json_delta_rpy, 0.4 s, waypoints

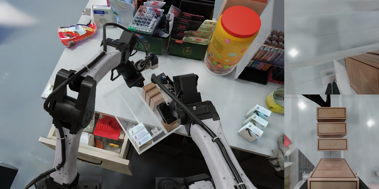R 276 -123 135, 44 23 -87, 53 -84 4, 54. L 402 -29 44, -8 -45 -89, -87 -40 28, 0. Camera -21 -42 860, 42 1 -91, 2 -100 0

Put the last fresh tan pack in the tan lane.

{"right": {"position": {"x": -0.4, "y": 2.1, "z": -7.3}, "rotation": {"roll": 0.1, "pitch": 1.8, "yaw": 0.3}, "grip": 0.46}, "left": {"position": {"x": -3.7, "y": 15.2, "z": -25.5}, "rotation": {"roll": 4.5, "pitch": 1.7, "yaw": 0.1}}}
